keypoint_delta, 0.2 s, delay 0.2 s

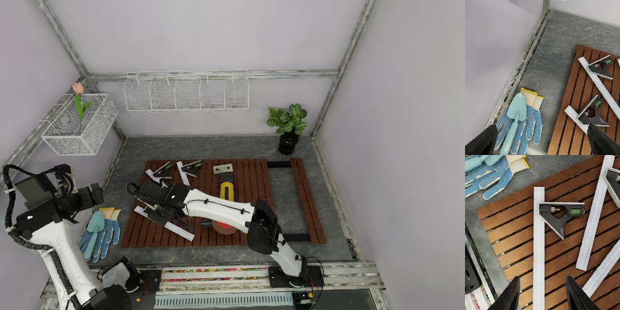R -269 716 313, -47 85 24, 44 -1 90, 50. L -499 613 328, -25 72 65, 93 0 36, 94. Camera 883, 0 77 63, 100 0 0

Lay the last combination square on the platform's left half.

R498505500499502495503502503 L500500500504500501496500498
